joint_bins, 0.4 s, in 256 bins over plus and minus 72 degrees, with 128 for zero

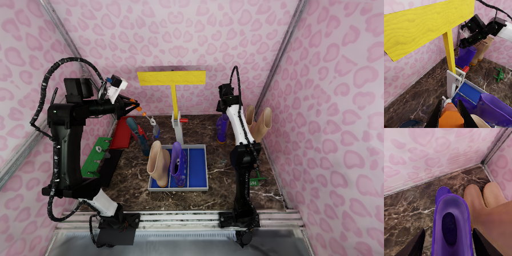R joints 8 126 140 -66 19 22, 548 -287 250, 60 -23 -76, -35 -94 0, 66. L joints -5 97 139 -73 44 23, 352 157 482, 55 -74 -39, -80 -60 1, 20. Camera -112 -82 889, 63 1 -78, -1 -100 -2

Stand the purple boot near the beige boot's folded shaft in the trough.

128 129 130 127 128 128 0 128 128 128 128 128 128 0
